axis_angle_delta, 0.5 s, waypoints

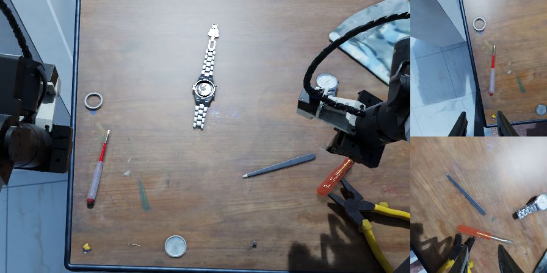R 297 -250 145, 18 25 -95, 91 -41 7, 36. L 269 199 168, 32 -5 -95, -11 -99 1, 37. Camera 7 -1 868, 38 -4 -93, -1 -100 4

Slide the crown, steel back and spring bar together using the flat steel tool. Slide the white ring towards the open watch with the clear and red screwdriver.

right position: 0.8 2.8 -9.7; rotation: -0.08 0.12 0.99 41.0
left position: -0.1 -4.3 -11.8; rotation: 0.13 0.86 -0.50 5.7; gripper: 3.6
